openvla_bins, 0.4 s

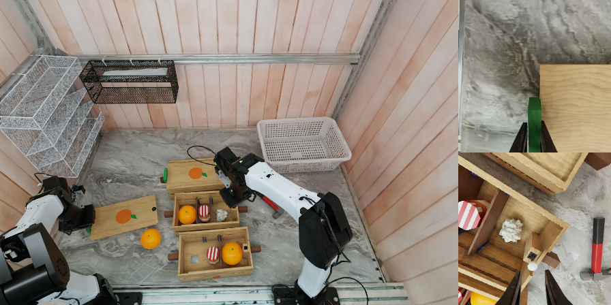R 19 167 846, -10 52 85, 81 -45 37, 25. L -498 252 862, -6 49 87, 96 -21 18, 11. Camera 882, 0 -63 -77

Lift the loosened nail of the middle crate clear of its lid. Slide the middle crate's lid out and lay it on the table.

128 128 128 128 128 128 71 128 135 137 127 126 126 12
